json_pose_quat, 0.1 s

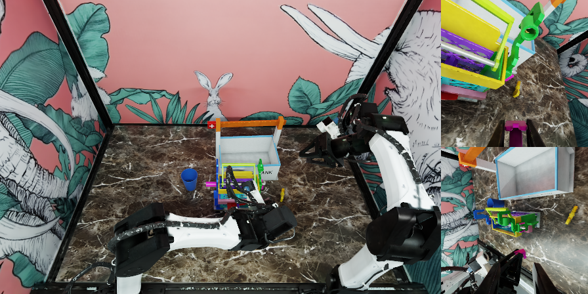R 333 -226 289, 24 67 -70, -4 -72 -70, 35. L 245 -110 161, 81 -28 -51, 7 -83 56, 21. Camera -136 48 887, 64 -1 -76, 0 -100 1
{"right": {"position": [0.333, -0.226, 0.289], "rotation": [0.372, -0.920, 0.065, -0.105], "gripper": 0.035}, "left": {"position": [0.245, -0.110, 0.161], "rotation": [0.245, 0.854, 0.163, 0.430], "gripper": 0.021}}

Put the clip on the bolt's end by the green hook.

{"right": {"position": [0.333, -0.184, 0.307], "rotation": [0.453, -0.888, 0.037, -0.064]}, "left": {"position": [0.253, -0.095, 0.187], "rotation": [0.306, 0.810, 0.227, 0.446], "gripper": 0.007}}
